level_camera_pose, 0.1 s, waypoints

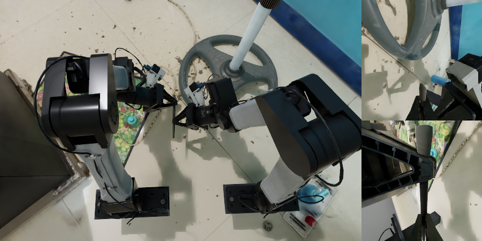R -6 675 188, -84 55 -2, 55 84 1, 7. L -16 678 254, 84 54 3, 54 -84 0, 6. Camera 846, 1 96 27, 100 -1 0
R499669297416555498555584501007 L496669313584554503554416500006

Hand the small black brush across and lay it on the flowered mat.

R498668297416555499555584501000 L497671311585553501553415503000
